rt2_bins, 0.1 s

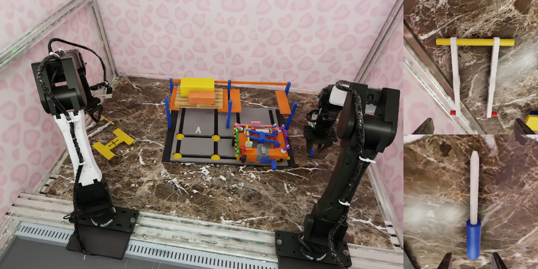R 357 -358 33, -4 -3 -100, 1 -100 3, 36. L 363 506 73, -5 3 -100, -46 -89 0, 74. Camera -278 -32 746, 67 10 -74, 15 -99 0

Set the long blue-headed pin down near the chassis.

0 128 128 127 128 128 128 162 128 128 128 128 128 128 59
